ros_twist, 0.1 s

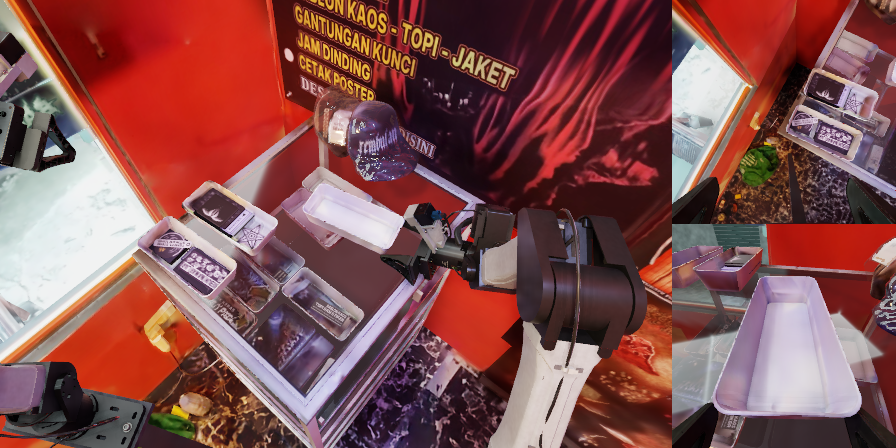R 410 -141 245, 28 91 -31, 96 -29 0, 91. L 271 352 546, 48 -1 -88, -2 -100 1, 92. Camera -22 -103 928, 55 10 -83, 19 -98 0

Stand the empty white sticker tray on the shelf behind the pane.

right_twist: {linear: {x: 0.019, y: 0.046, z: 0.002}, angular: {x: 0.00, y: 0.00, z: 0.00}}
right_gripper: {position: 0.092}
left_twist: {linear: {x: 0.000, y: 0.000, z: 0.000}, angular: {x: 0.00, y: 0.00, z: 0.00}}
left_gripper: {position: 0.092}
